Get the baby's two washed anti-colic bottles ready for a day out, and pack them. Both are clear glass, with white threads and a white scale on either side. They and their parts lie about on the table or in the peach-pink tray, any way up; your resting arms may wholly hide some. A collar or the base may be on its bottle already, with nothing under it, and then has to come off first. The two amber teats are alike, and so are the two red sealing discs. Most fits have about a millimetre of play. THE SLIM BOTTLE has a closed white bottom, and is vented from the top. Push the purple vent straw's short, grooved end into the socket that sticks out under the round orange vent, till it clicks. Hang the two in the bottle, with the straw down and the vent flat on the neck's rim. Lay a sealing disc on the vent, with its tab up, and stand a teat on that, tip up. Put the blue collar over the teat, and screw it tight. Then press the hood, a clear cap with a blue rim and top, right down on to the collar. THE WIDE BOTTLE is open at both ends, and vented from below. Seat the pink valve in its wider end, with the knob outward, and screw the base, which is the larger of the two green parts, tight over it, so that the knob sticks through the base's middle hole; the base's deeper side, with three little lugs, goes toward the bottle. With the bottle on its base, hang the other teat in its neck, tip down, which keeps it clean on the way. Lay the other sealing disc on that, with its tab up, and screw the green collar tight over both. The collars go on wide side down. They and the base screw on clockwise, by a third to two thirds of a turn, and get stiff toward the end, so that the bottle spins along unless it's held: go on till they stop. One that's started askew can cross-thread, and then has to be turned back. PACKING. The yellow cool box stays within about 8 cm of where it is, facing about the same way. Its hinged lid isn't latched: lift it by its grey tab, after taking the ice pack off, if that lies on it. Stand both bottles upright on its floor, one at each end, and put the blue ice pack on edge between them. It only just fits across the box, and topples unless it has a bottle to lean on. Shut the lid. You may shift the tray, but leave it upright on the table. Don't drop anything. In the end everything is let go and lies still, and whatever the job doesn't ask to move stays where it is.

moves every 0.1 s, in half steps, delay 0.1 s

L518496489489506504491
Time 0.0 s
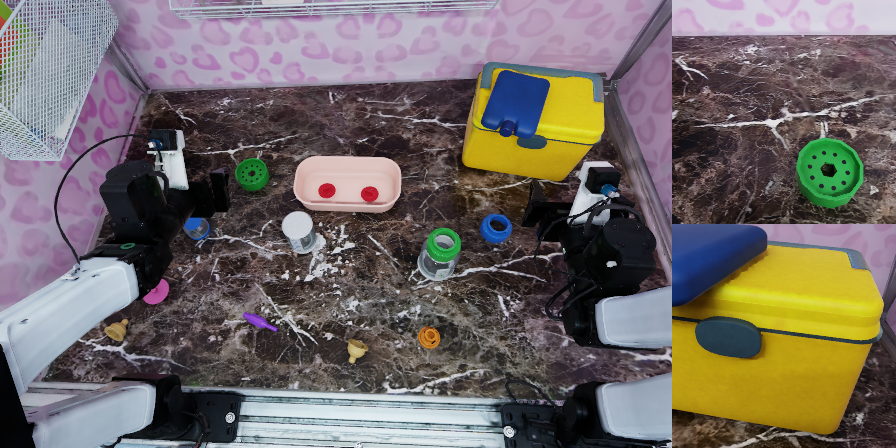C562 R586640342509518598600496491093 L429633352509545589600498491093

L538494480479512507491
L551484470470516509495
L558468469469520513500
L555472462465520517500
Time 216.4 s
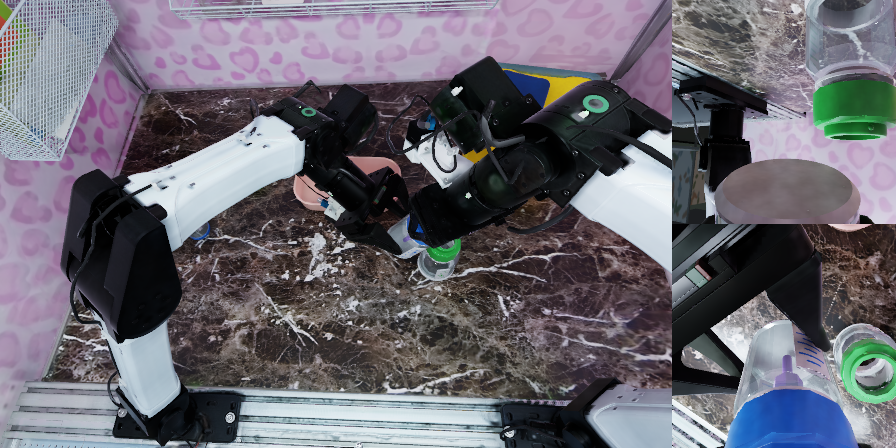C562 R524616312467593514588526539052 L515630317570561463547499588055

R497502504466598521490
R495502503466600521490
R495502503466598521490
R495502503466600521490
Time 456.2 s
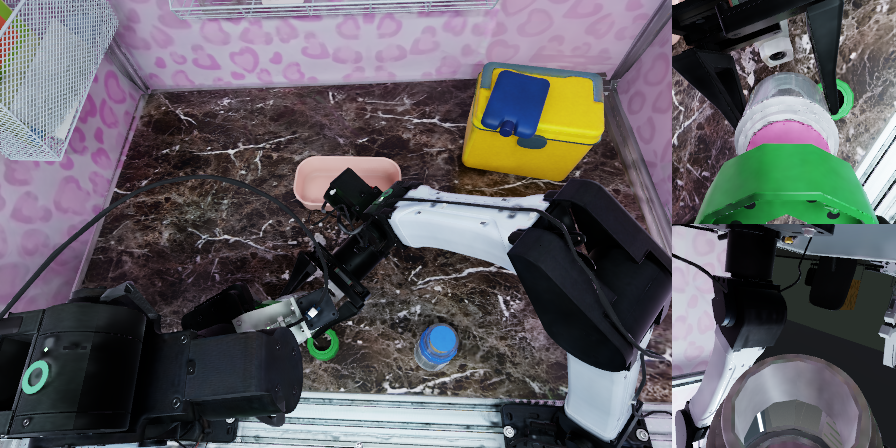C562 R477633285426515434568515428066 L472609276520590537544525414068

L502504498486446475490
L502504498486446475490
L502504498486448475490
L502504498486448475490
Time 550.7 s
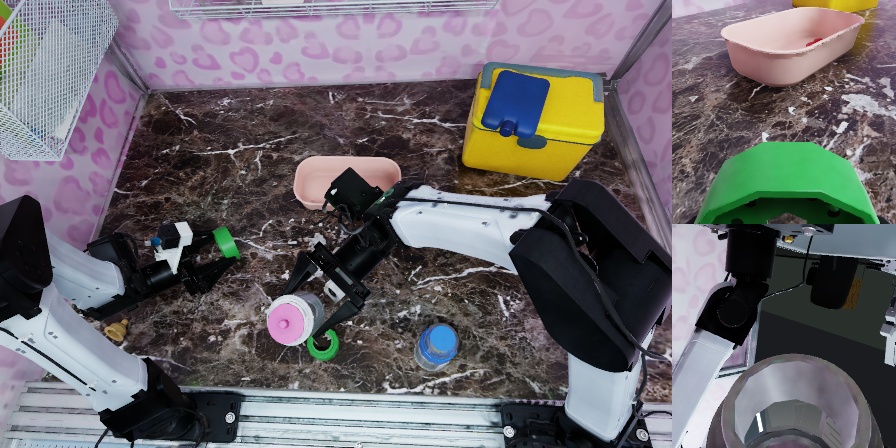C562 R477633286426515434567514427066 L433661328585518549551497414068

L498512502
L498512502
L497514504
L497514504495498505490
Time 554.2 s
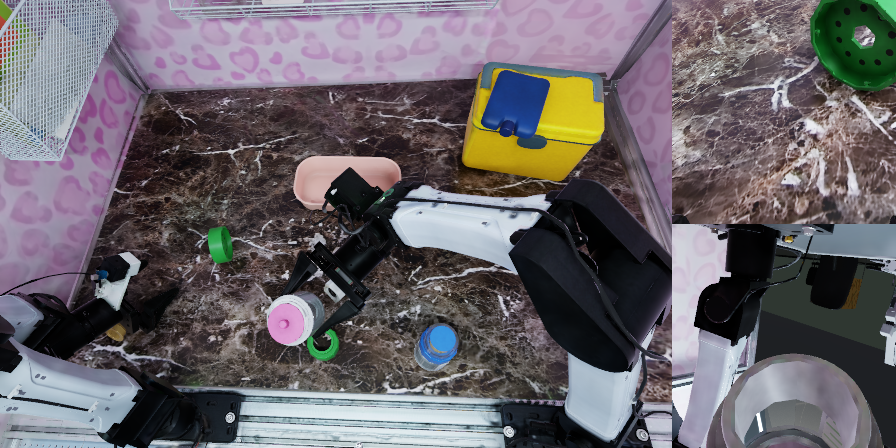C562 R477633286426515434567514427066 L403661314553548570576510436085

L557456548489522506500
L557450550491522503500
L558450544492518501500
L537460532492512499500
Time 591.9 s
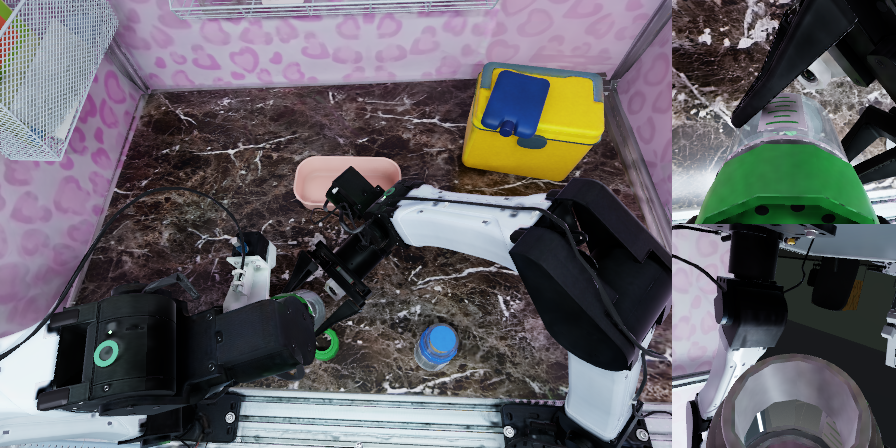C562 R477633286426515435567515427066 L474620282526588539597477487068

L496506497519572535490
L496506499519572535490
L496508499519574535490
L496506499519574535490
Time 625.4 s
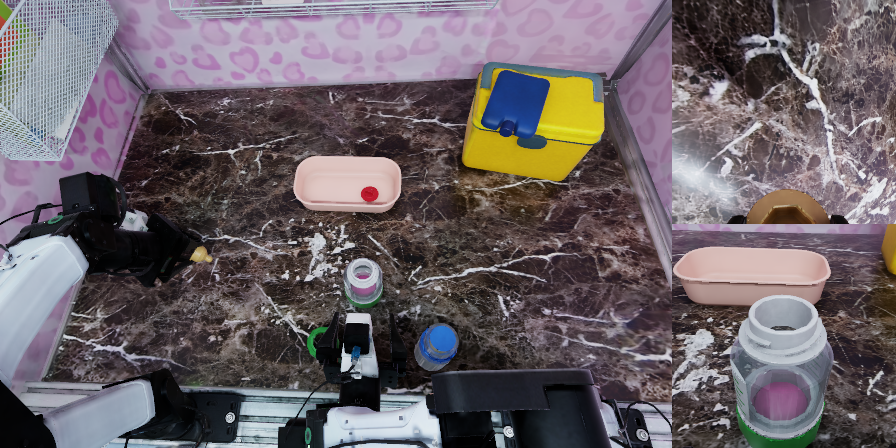C562 R501652291505526596600499496081 L424649321535586537556450565036

L519460533528522502500
L519460533528522502500
L517460533526520502500
L511460532524516502500
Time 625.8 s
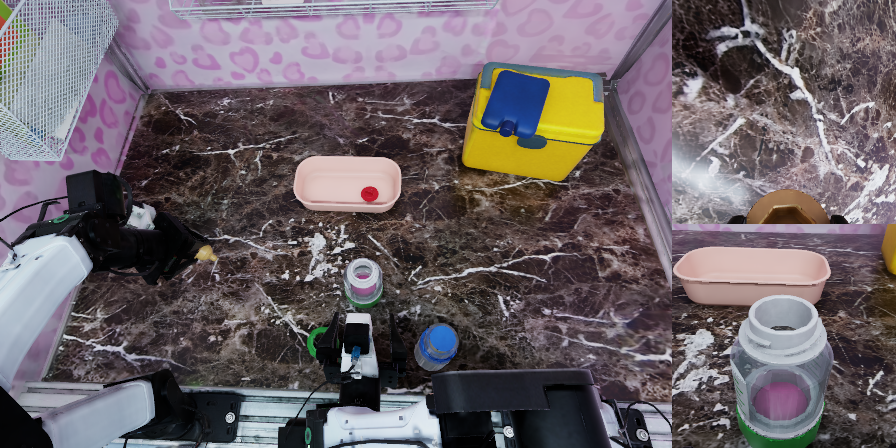C562 R501652291505526596600499496081 L427648322537586536563448558036

L507462532522510502500
L503464529520506499500
L504468527520506499500
L504468527520506499500
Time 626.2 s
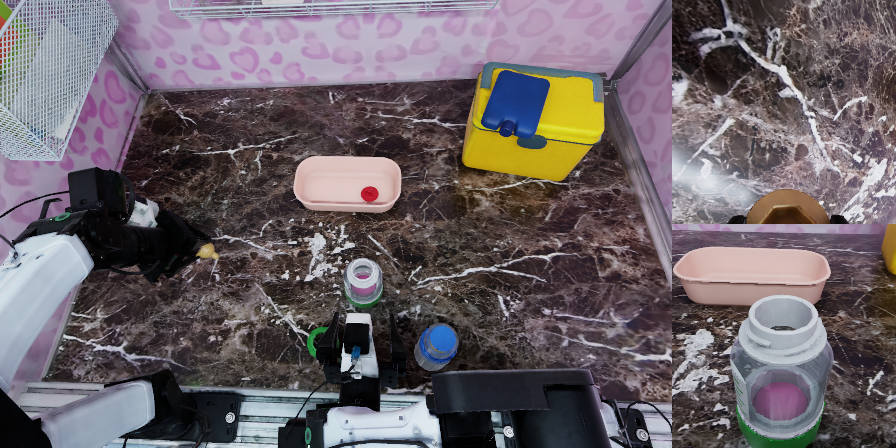C562 R501652291505526596600499496081 L428647322537585537565448555036

L504468527520506499500
L502470525516504499500
L501478518512502500500
L500488510506502499500
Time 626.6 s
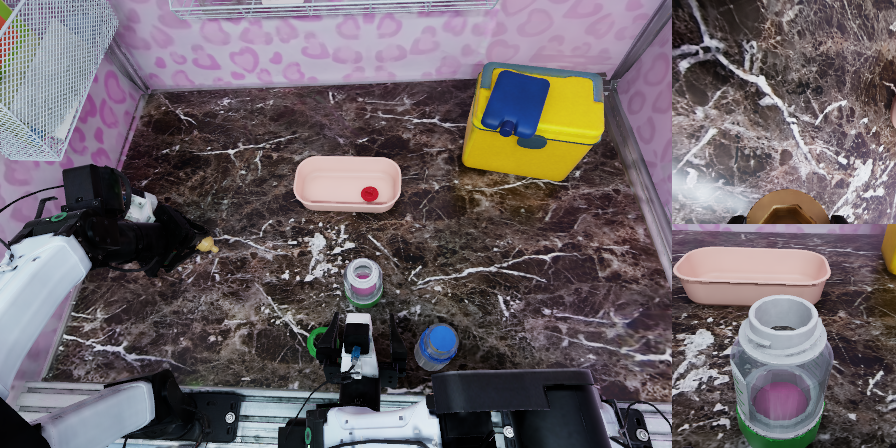C562 R501652291505526596600499496081 L428644325538582542566444550036

hold
hold
hold
L516496501506514503500
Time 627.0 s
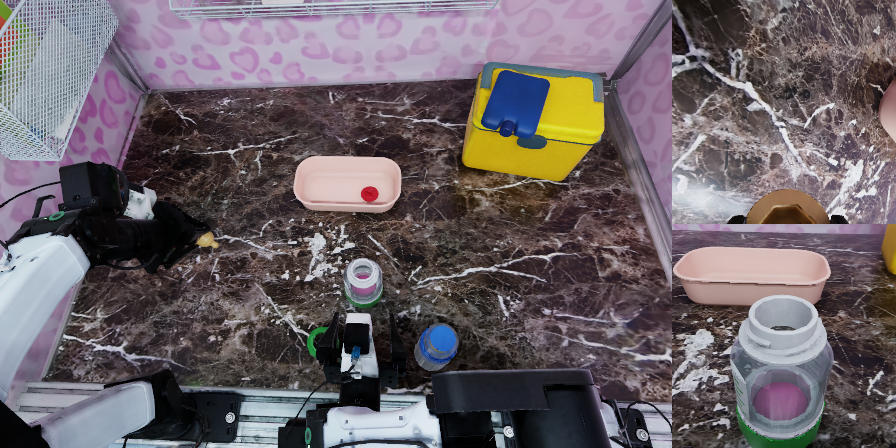C562 R501652291505526596600499496081 L428643326539581543566442548036

L534492503511528506500
L548486506517538509500
L552482506521544509500
L549480508525546510500
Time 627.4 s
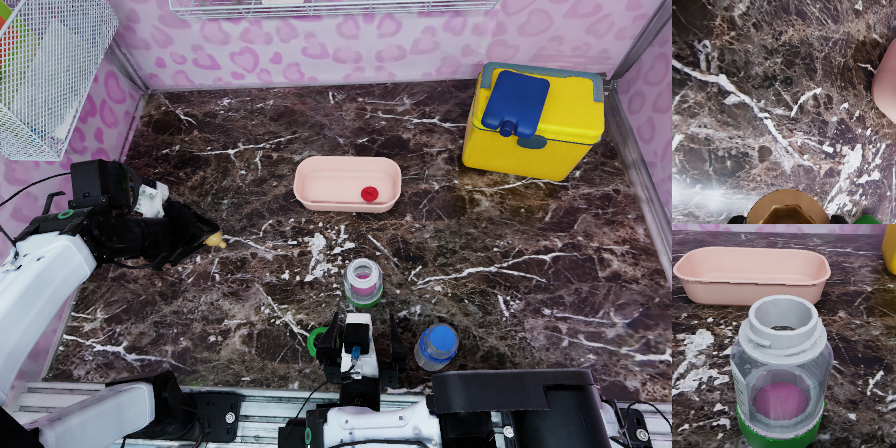C562 R501652291505526596600499496081 L434642326543580541573442536036

L550480506525546508500
L552480504527546508500
L552480502527546508500
L553478500527546508500
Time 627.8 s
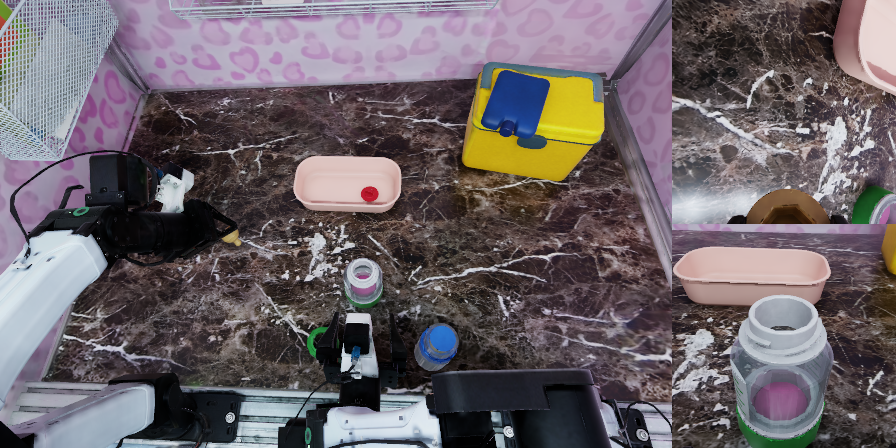C562 R501652291505526596600499496081 L442640327550578539581443510036

L553478500527546508500
L553478498529546507500
L553478496530546505500
L554478492530546505500
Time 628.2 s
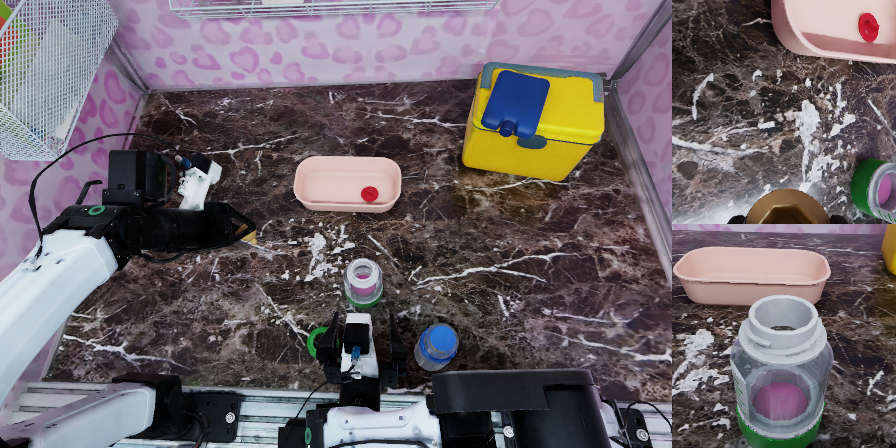C562 R501652291505526596600499496081 L451637326556575535583446483036

L554478491530546505500
L556476491532546505500
L554474491532546503500
L555472489532546501500
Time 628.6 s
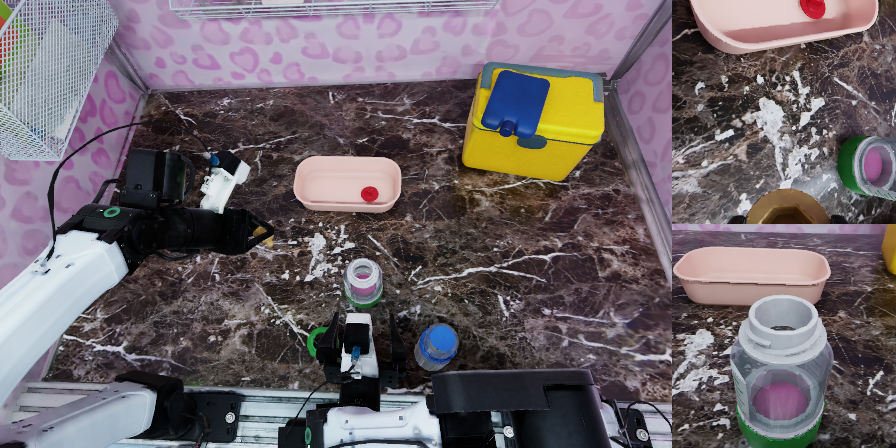C562 R501652291505526596600499496081 L459635324562572530577452457036

L555472487532546501500
L555472483532546501500
L554472480535546500500
L552472478535546500500
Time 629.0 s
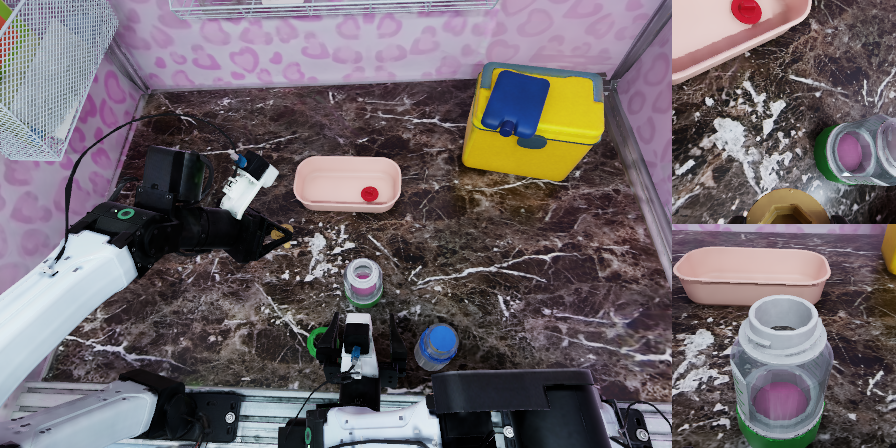C562 R501652291505526596600499496081 L468632321568569524564461434036

L552472476535544498500
L553472474535544498500
L553472472533544497500
L551472472535544496500
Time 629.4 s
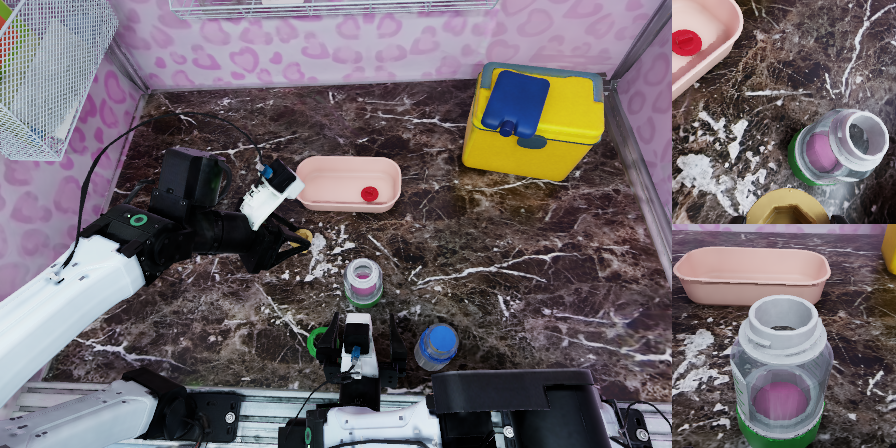C562 R501652291505526596600499496081 L476629316573566518546472416036

L551470470535544496500
L555478472534542493500
L556484477529536495500
L543490487521526493500
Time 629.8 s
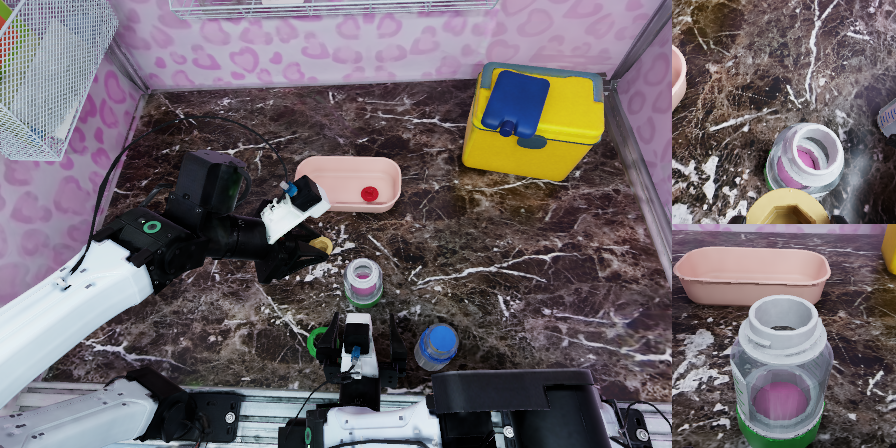C562 R501652291505526596600499496081 L484626311577563511525486404036

L537500496515516496500
L534510503509510497500
L532514503507508497500
L528514504506506499500
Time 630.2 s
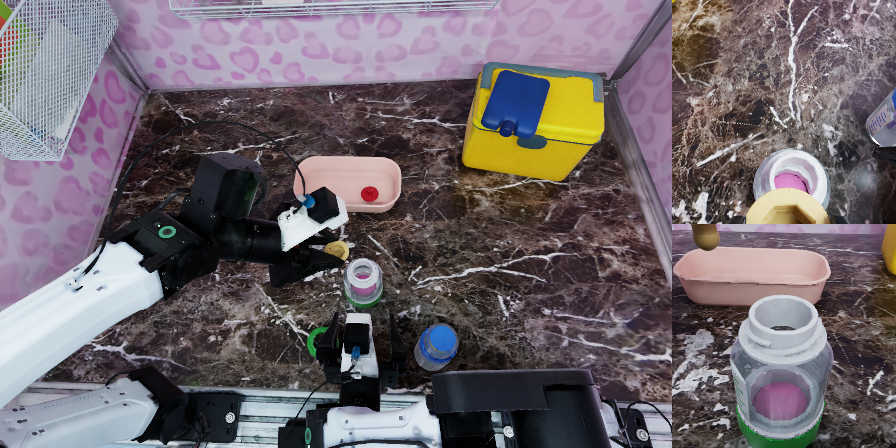C562 R501652291505526596600499496081 L490626309579561507515493401036

L519512507
L517516507
L515520508
L515524510
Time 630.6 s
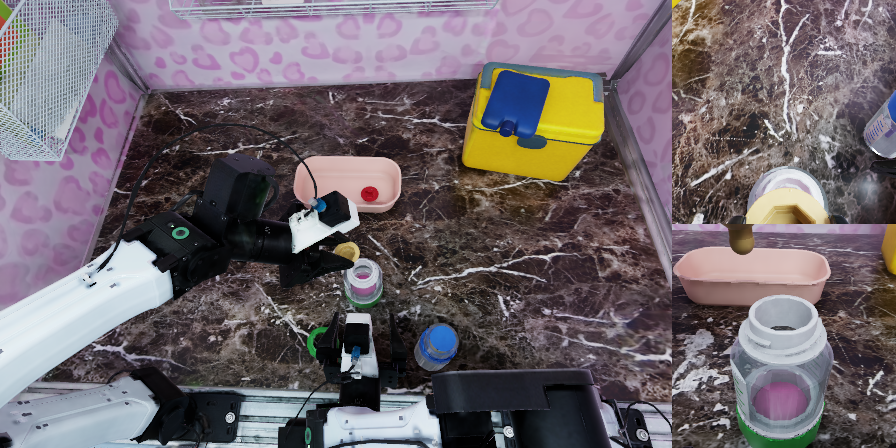C562 R501652291505526596600499496081 L494626308580559506511495401036

L515526510
L509524509
L505522509497494504500
L499520508497494504500
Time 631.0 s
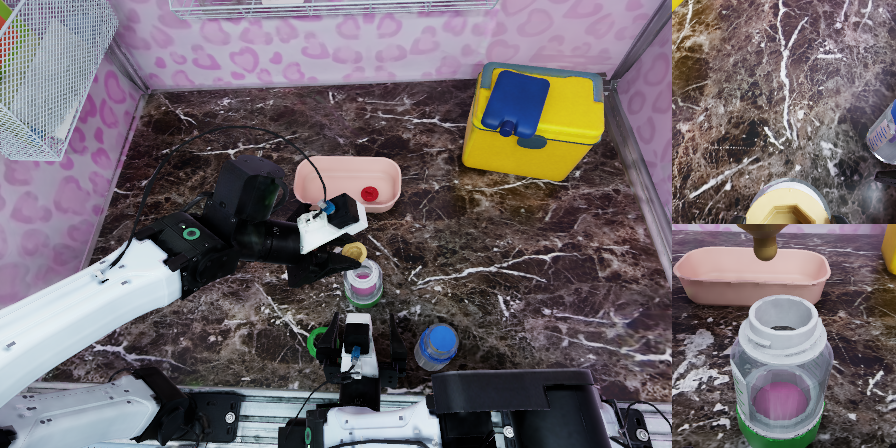C562 R501652291505526596600499496081 L496627309581559506510497400036

L499522508495494503500
L497522506495494503500
L497522506495494503500
L497520504495496503500
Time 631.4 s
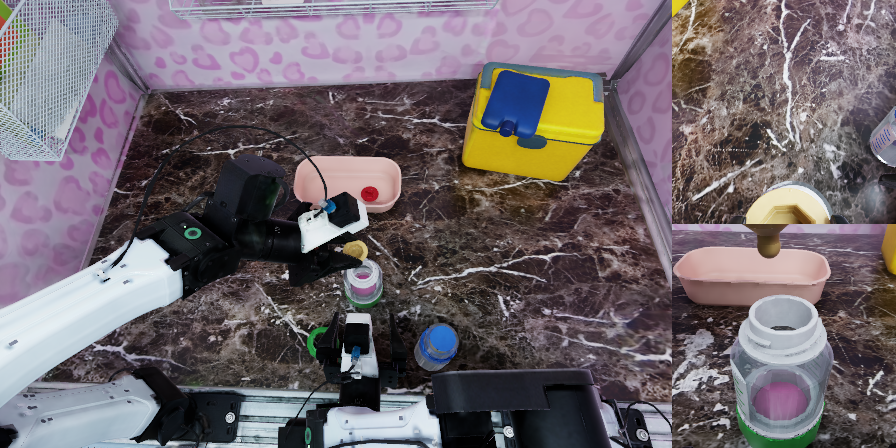C562 R501652291505526596600499496081 L496627309581559507510497401036

L495516503495496503500
L498508502
L498504500
hold
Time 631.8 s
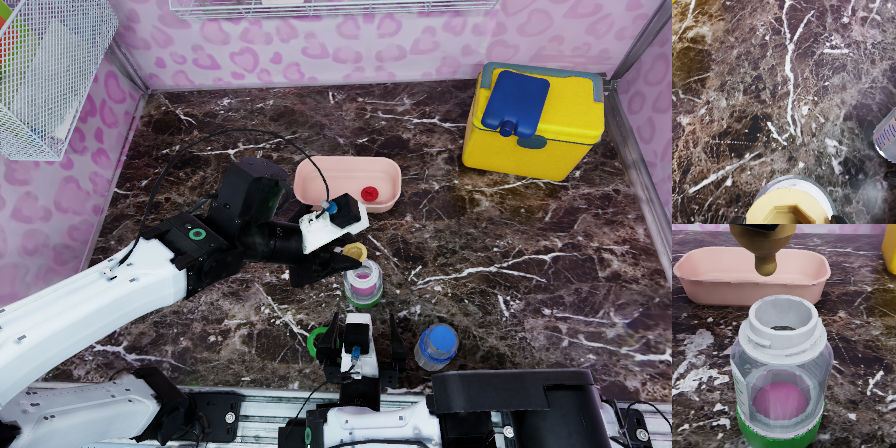C562 R501652291505526596600499496081 L496629310580560507512495401036

hold
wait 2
L503510496
L505518493
L505520495
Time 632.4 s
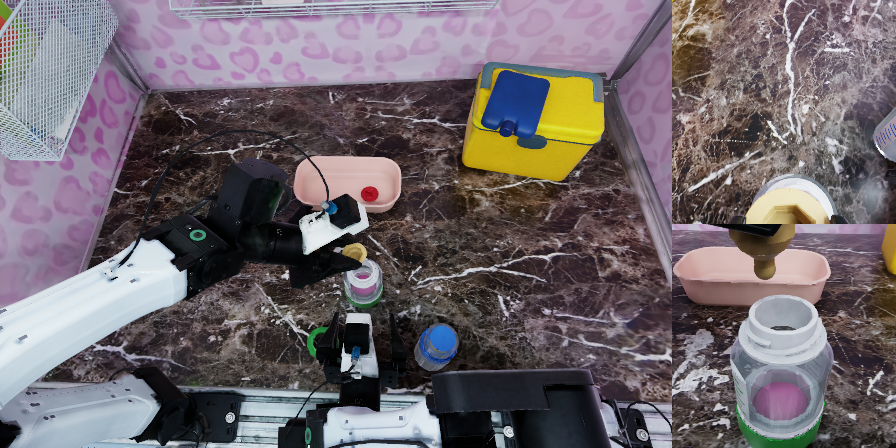C562 R501652291505526596600499496081 L496630309580560507512495401036

L509516495
L508514499
L509514497504500499500
L509516497
